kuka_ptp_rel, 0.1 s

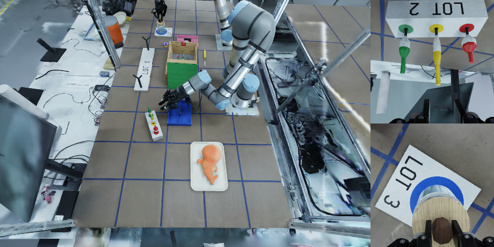R joints 67 -59 82 -115 -90 -144, 685 -521 119, 1 0 -100, 86 51 1, 25. L joints -51 -102 -135 27 75 -171, 576 578 224, 81 32 -49, -37 93 0, 33. Camera 455 1131 1014, -2 -48 -87, -100 -1 3

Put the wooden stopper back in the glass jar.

R: PTP_REL {A1 0.00, A2 0.01, A3 0.16, A4 -0.16, A5 0.00, A6 0.00}
R: GRIP(0.3)
L: GRIP(32.5)
